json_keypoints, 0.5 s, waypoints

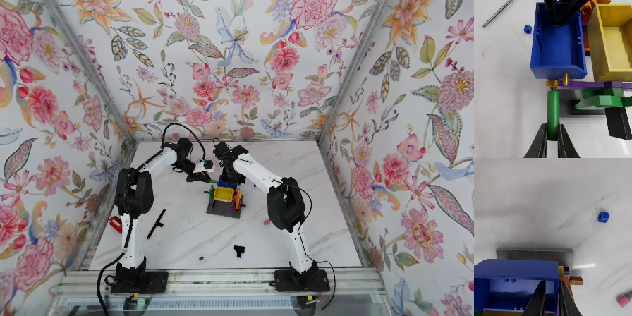R 378 -55 125, 22 -4 -98, -16 -99 0, 15. L 406 76 102, -12 -68 -72, -98 18 -1, 12. Camera -120 -61 901, 64 0 -77, -1 -100 0
{"right": {"points": [351.6, -50.9, 241.7, 380.5, -38.1, 124.6, 374.9, -72.2, 124.6]}, "left": {"points": [419.8, 157.8, 188.4, 389.8, 78.8, 101.7, 421.6, 73.1, 101.9]}}

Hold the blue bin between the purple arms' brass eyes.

{"right": {"points": [351.5, -50.3, 241.5, 380.4, -38.2, 124.4, 375.0, -72.1, 124.6]}, "left": {"points": [417.8, 151.9, 191.3, 394.9, 73.6, 102.7, 414.6, 70.1, 102.9]}}
